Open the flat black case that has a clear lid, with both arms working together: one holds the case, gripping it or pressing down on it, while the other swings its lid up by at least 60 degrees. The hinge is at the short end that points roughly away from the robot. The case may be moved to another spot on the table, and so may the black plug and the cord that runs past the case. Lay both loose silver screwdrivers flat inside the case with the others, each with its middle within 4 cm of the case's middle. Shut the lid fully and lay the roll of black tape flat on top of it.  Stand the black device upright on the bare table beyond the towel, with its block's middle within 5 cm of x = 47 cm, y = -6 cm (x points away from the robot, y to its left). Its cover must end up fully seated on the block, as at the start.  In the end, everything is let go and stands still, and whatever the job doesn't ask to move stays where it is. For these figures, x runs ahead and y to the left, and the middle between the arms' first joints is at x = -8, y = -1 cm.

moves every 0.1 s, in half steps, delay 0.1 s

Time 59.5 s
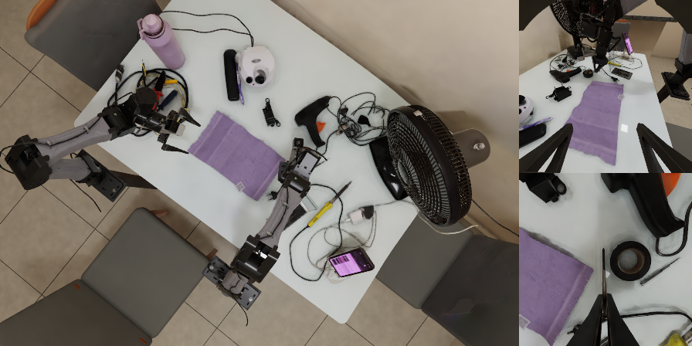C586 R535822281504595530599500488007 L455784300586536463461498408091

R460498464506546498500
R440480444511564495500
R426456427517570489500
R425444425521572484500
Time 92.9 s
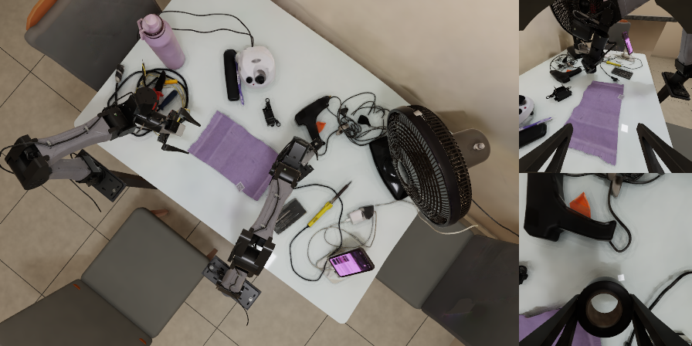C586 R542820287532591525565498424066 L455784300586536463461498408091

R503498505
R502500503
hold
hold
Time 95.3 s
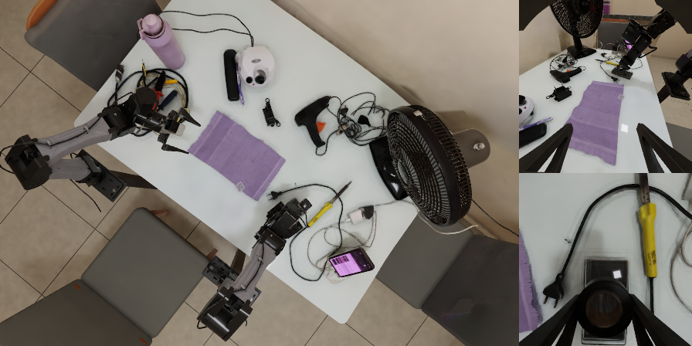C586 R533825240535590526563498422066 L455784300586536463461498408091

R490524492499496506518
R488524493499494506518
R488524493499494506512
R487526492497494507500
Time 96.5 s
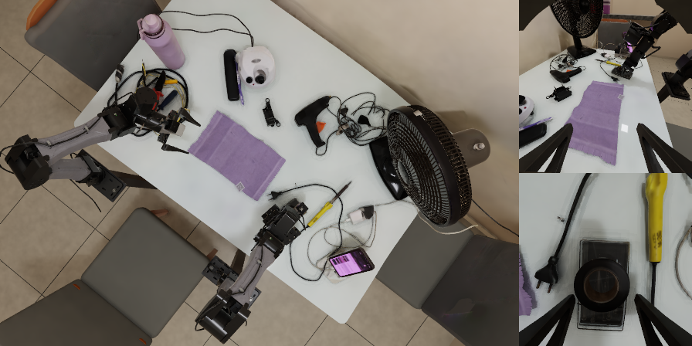C586 R529825235529593522565498424084 L455784300586536463461498408091

R476390482505502497500
R481410493508502495500
R484446498
R487466499
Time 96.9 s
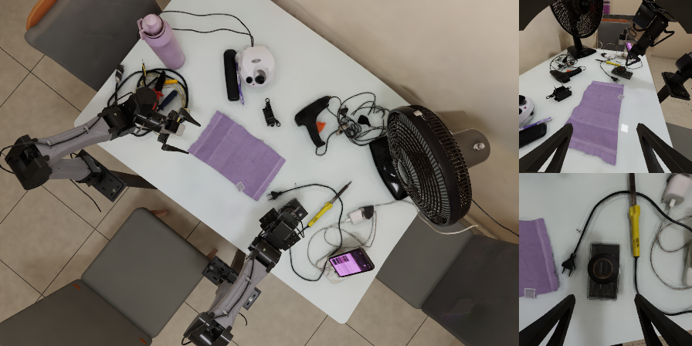C586 R527810233532591526565499424084 L455784300586536463461498408091

R490476499
R493476500
R494474502
R494474502
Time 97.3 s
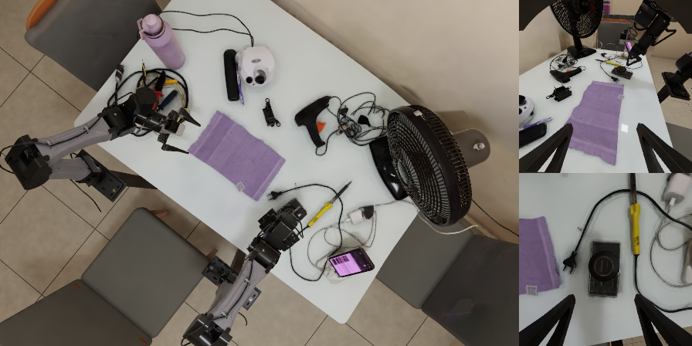C586 R526810233531592525565499424084 L455784300586536463461498408091

R497476502
R500484500
R501494497
hold
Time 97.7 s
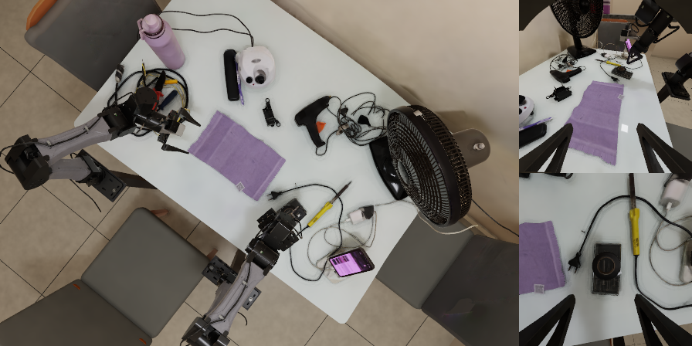C586 R526807234532591527564500423084 L455784300586536463461498408091

hold
hold
hold
hold
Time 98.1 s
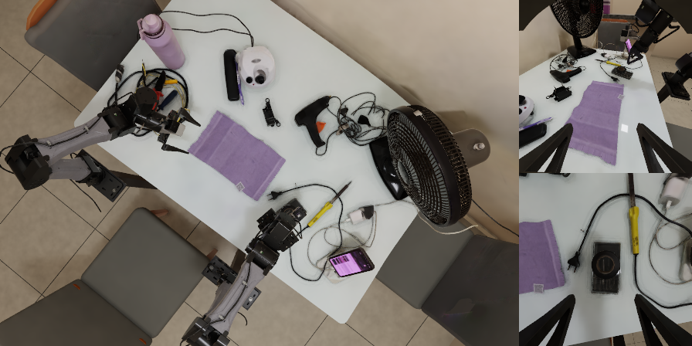C586 R526807233532591526564500423084 L455784300586536463461498408091

hold
hold
hold
hold
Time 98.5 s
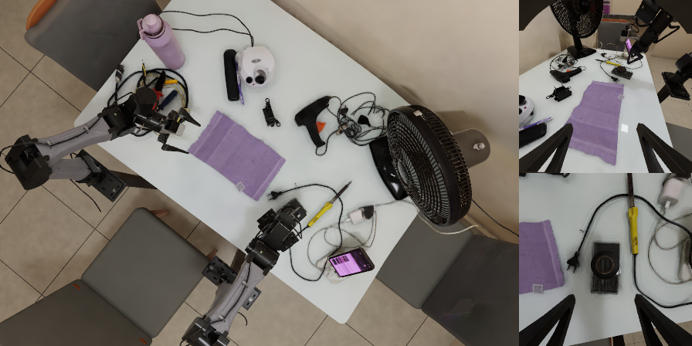C586 R526807233532591526564499423084 L455784300586536463461498408091

hold
hold
hold
hold
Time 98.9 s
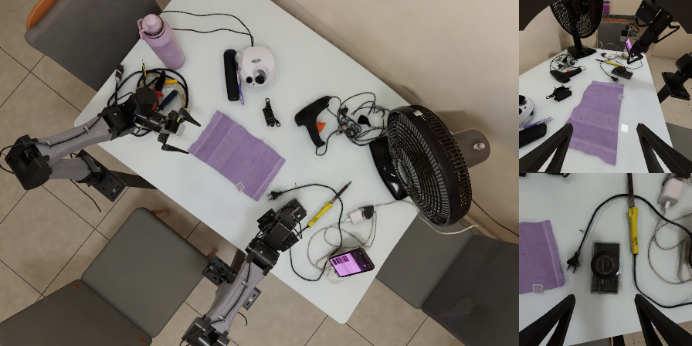C586 R526807233532591526564499423084 L455784300586536463461498408091

hold
hold
hold
hold
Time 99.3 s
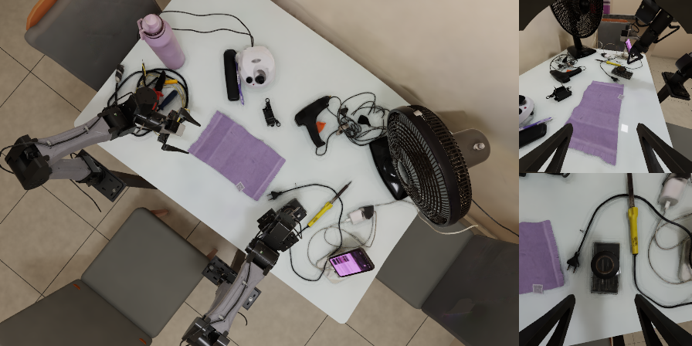C586 R526807233532591526564499423084 L455784300586536463461498408091

done
